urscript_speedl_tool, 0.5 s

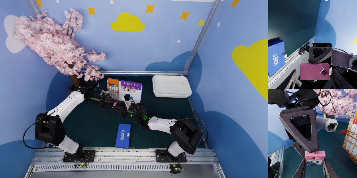R -113 671 398, -91 5 41, 40 34 85, 28. L -135 663 404, 91 39 -11, 40 -90 16, 63. Camera 894, 1 78 63, 100 -1 0

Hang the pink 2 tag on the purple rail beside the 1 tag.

speedl(in_tool([0.004, 0.007, -0.002, -0.05, 0.00, 0.01]), a=5) # right
rq_move(255) # right
speedl(in_tool([-0.001, -0.011, -0.093, 0.10, 0.11, 0.05]), a=5) # left
rq_move(86) # left
